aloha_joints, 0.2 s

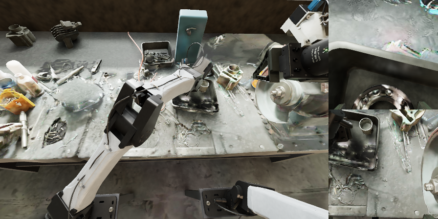R joints -14 78 98 -83 -6 -11, 279 -288 303, 46 1 -89, -1 -100 -1, 83. L joints -43 152 131 -40 -27 -41, 493 -126 13, 62 3 -78, 6 -100 1, 67. Camera 51 4 538, 50 -5 -86, -5 -100 3
[-0.759, 2.660, 2.285, -0.698, -0.469, -0.709, 0.73, -0.237, 1.360, 1.704, -1.455, -0.113, -0.198, 0.90]

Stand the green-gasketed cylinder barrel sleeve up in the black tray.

[-0.760, 2.663, 2.289, -0.693, -0.466, -0.709, 0.81, -0.237, 1.360, 1.704, -1.455, -0.113, -0.198, 0.89]
